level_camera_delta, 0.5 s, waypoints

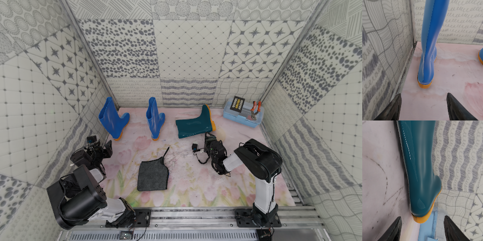R 176 747 472, -14 28 95, -4 -96 28, 57. L -431 673 380, -10 27 96, 99 -1 10, 61. Camera 801, 1 77 63, 100 -1 0

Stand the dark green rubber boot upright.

R511512513499502499499 L500500500500500500501
